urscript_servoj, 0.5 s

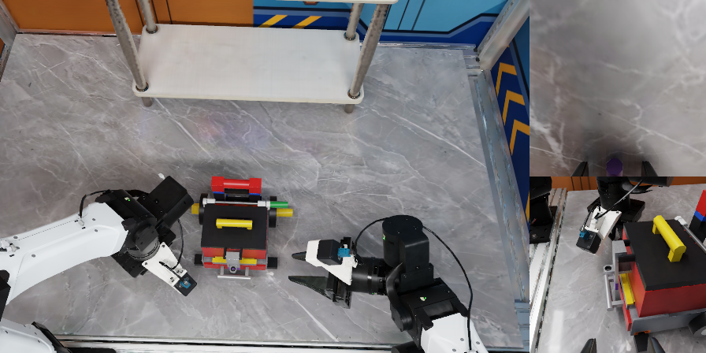R joints 17 46 16 -8 -57 -35, 158 -108 126, 17 92 -34, 98 -17 1, 35. L joints -39 90 48 -47 -10 91, 209 172 15, 11 13 -99, -77 64 -1, 35. Camera -43 -40 890, 43 -1 -90, 2 -100 2
servoj([0.2902, 0.8004, 0.2776, -0.1428, -1.0004, -0.6056]) # right
rq_move(163) # right
servoj([-0.6804, 1.5794, 0.8448, -0.8261, -0.1712, 1.5826]) # left
rq_move(162) # left

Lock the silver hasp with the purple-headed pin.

rq_move(160) # right
servoj([-0.6779, 1.5850, 0.8448, -0.8211, -0.1712, 1.5865]) # left
rq_move(255) # left
